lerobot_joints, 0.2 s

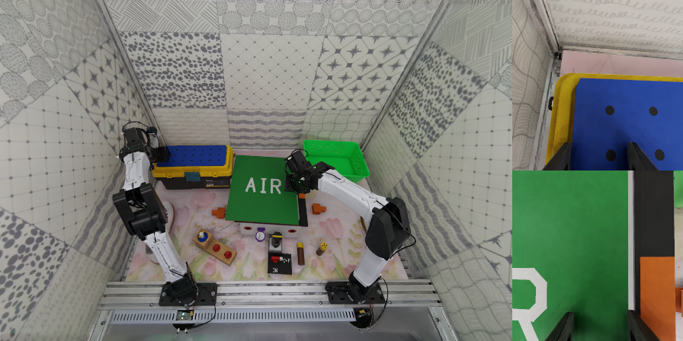R joints 34 102 87 -50 10 36, 377 -95 155, 44 9 -89, -6 -99 -13, 45. L joints 24 117 107 -38 19 14, 523 480 197, 71 -5 -70, 2 -100 9, 47. Camera -132 80 886, 63 -2 -77, -1 -100 2
{"right_j1.pos": 33.6, "right_j2.pos": 101.7, "right_j3.pos": 87.1, "right_j4.pos": -49.9, "right_j5.pos": 10.3, "right_j6.pos": 35.9, "right_grip.pos": 49, "left_j1.pos": 24.3, "left_j2.pos": 116.6, "left_j3.pos": 107.4, "left_j4.pos": -38.2, "left_j5.pos": 19.2, "left_j6.pos": 13.7, "left_grip.pos": 52}

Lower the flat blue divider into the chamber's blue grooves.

{"right_j1.pos": 33.6, "right_j2.pos": 101.7, "right_j3.pos": 87.1, "right_j4.pos": -49.9, "right_j5.pos": 10.3, "right_j6.pos": 35.9, "right_grip.pos": 49, "left_j1.pos": 22.9, "left_j2.pos": 113.0, "left_j3.pos": 102.3, "left_j4.pos": -38.9, "left_j5.pos": 16.3, "left_j6.pos": 10.0, "left_grip.pos": 51}
